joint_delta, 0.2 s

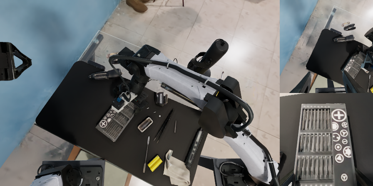R joints 48 155 137 -77 -41 -96, 252 130 18, -53 41 -74, 61 79 -1, 89. L joints 12 78 100 -84 7 11, 279 348 317, 48 -2 -87, -2 -100 1, 53. Camera 118 85 587, 32 -2 -95, -1 -100 2

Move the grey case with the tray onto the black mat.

R492348330565500500459 L465529492514531470469
